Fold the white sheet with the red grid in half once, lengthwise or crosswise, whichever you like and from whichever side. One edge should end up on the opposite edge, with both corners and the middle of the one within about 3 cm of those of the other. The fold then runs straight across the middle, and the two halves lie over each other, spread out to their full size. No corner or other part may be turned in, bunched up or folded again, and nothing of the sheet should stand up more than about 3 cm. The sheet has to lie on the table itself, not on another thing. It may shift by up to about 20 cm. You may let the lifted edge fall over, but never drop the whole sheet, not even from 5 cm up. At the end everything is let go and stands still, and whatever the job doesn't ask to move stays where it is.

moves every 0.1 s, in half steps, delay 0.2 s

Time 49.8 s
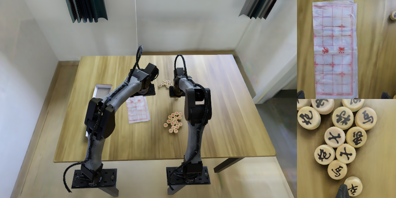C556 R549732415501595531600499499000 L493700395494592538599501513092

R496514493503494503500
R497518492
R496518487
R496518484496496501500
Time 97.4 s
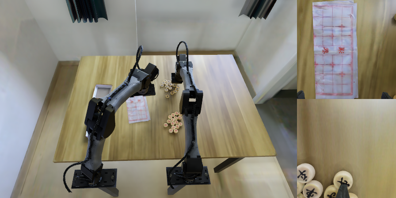C556 R552732443498595532600501502000 L493700395494592538599501513092

R500514500
R499514501
R500514500
R500514497
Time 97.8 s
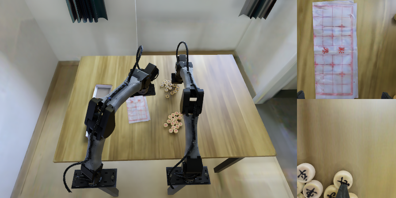C556 R552732443498594533600501502000 L493700395494592538599501513092

R500514497
R500514497
R500512497
R500512497
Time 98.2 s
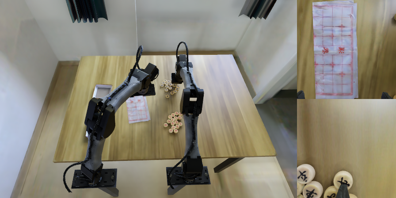C556 R552732443498594534600501502000 L493700395494592538599501513092

R500512497
R500512497
R500512497
R500512497
R500512497
R500512497
R500510497
R500510497
R500510497
R500510497
R500510497
R500510497
R500510497
R499510496
R500508497
R500508497
R493508487
R486508480
R487508479
R487508476
R484508470
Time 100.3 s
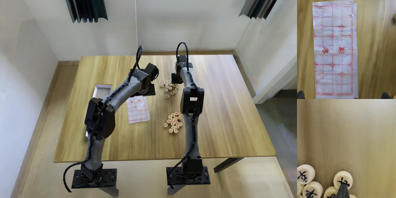C556 R552732443498593536600501502000 L493700395494592538599501513092

R480508466492500500500
R479508462490500501500
R477508458489500500500
R474508452487500501500
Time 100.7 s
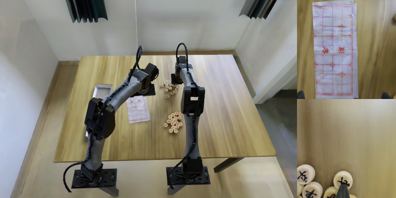C556 R552732443500592539600499502000 L493700395494592538599501513092

R474508452486500503500
R474508455486498503500
R477506463487498504500
R482500470490498504500
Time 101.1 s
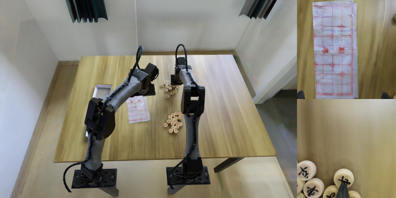C556 R551733440501593537600498501000 L493700395494592538599501513092

R482498473490498504500
R484490484
R484488487
R484490487
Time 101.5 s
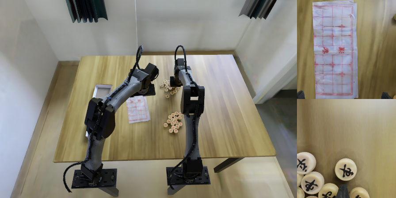C556 R551734438501594535600499501000 L493700395494592538599501513092

R487490487
R489490489
R490490490
R491490492
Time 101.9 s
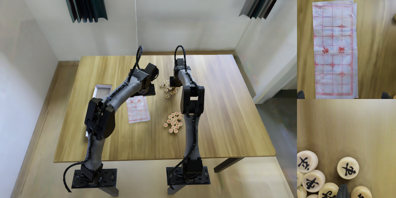C556 R550734438500594534600499502000 L493700395494592538599501513092

R493490493
R494490494
R497490497
R500490500
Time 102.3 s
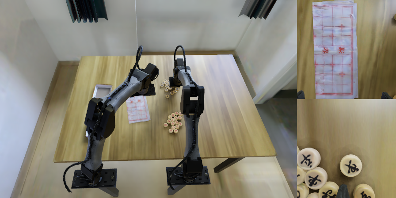C556 R549734437499595533600500502000 L493700395494592538599501513092

R501490504
R501490504
R503478503
R504468501
R503446503
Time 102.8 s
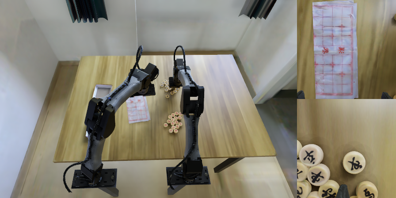C556 R548734436498595531600501503000 L493700395494592538599501513092

R504424510507502499500
R516418538511502497500
R524420566517502497500
R526444568517502497500
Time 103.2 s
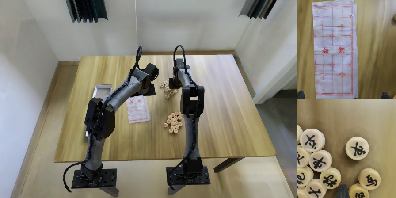C556 R548730432498597525600501503000 L493700395494592538599501513092

R530506544
R531548523492502497500
R535552521499502496500
R531532517
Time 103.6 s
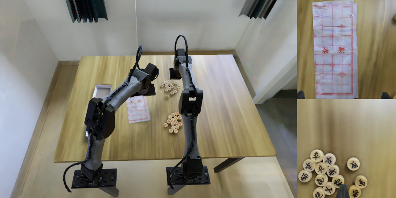C556 R547722442497594534600502503000 L493700395494592538599501513092

R527506518507500496500
R521490527513500496500
R521490530514500497500
R521490530514500497500
